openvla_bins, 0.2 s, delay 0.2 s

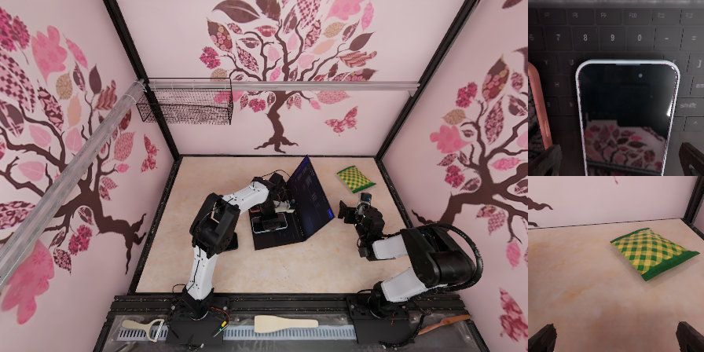R 383 122 918, 6 -53 84, 100 8 -2, 93. L 27 185 924, 13 61 78, 19 76 -63, 92. Camera 870, 0 -64 -77

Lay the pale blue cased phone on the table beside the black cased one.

128 128 128 128 128 128 255 129 130 131 128 129 129 255
